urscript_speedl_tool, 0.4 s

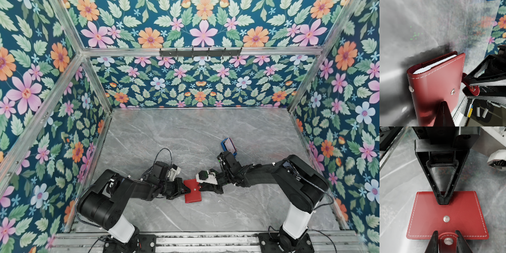R 47 867 332, -81 58 -11, -13 2 99, 22. L -16 879 321, 81 58 9, 57 -82 7, 0. Camera 907, -1 78 62, 100 1 0

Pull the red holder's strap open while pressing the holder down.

speedl(in_tool([-0.001, 0.002, -0.001, -0.01, -0.01, 0.01]), a=5) # right
rq_move(149) # right
speedl(in_tool([-0.001, -0.001, 0.002, 0.00, 0.00, 0.00]), a=5) # left
rq_move(255) # left
